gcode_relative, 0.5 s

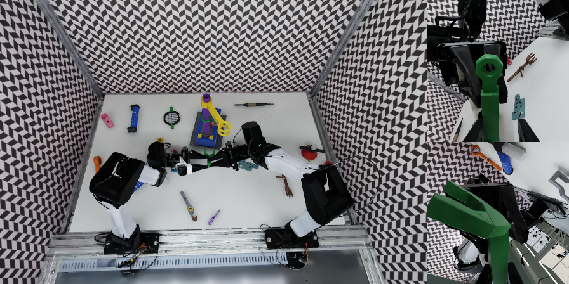R 255 -1 180, -19 95 -23, -70 -29 -65, 16. L 268 24 153, -8 -100 1, -73 5 -68, 34. Camera -92 19 943, 49 -3 -87, -3 -100 2

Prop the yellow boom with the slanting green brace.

T1 G91 G1 X0.0 Y0.0 Z0.0 A0.0 B0.0 C0.0 S0.0
T2 G91 G1 X-0.7 Y-7.6 Z0.1 A0.1 B-0.3 C0.0 S33.2
